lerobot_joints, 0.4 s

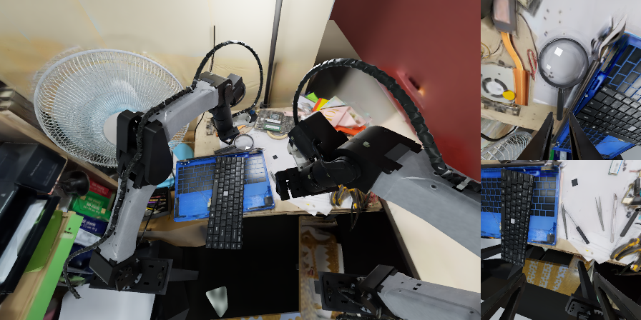R joints 39 79 67 -61 -1 23, 223 -126 154, 20 18 -96, 28 -95 -12, 93. L joints -27 142 130 -75 1 34, 439 81 55, 5 -4 -100, -87 -48 -2, 24. Camera 17 -15 623, 51 7 -86, 7 -100 -4
{"right_j1.pos": 39.0, "right_j2.pos": 79.4, "right_j3.pos": 66.6, "right_j4.pos": -61.4, "right_j5.pos": -1.0, "right_j6.pos": 23.3, "right_grip.pos": 100, "left_j1.pos": -27.3, "left_j2.pos": 141.6, "left_j3.pos": 130.0, "left_j4.pos": -74.6, "left_j5.pos": 0.8, "left_j6.pos": 33.8, "left_grip.pos": 26}

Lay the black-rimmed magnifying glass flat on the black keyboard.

{"right_j1.pos": 39.7, "right_j2.pos": 75.5, "right_j3.pos": 64.6, "right_j4.pos": -60.0, "right_j5.pos": -0.1, "right_j6.pos": 25.1, "right_grip.pos": 100, "left_j1.pos": -26.8, "left_j2.pos": 145.3, "left_j3.pos": 135.3, "left_j4.pos": -77.6, "left_j5.pos": 2.3, "left_j6.pos": 36.9, "left_grip.pos": 27}
